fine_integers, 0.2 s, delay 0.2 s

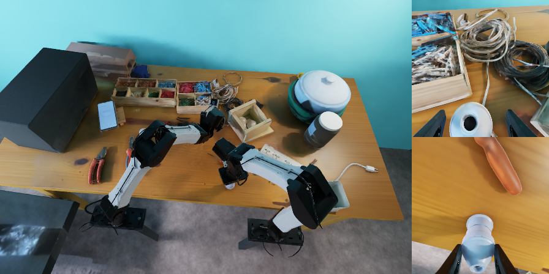R 181 -127 60, 2 1 -100, 39 -92 -1, 38. L 519 -36 40, 86 -12 -49, -14 -99 0, 68. Camera -133 -33 935, 50 3 -86, 8 -100 2
18143,-12660,6012,-30668,-6289,-345,3824,51902,-3593,3970,26525,-1839,15432,6795

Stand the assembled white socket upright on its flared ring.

17865,-12767,5513,-30684,-6359,-121,3174,52100,-3590,3875,26520,-1907,15410,6754
